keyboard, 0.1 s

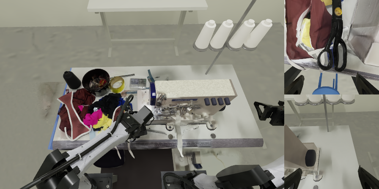R 488 504 228, -2 54 84, 100 2 1, 92. L -52 728 179, -6 98 19, 98 1 22, 88. Camera 816, 0 88 47, 100 0 0

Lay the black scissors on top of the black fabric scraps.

L> d1 f7 w1 e1 x1
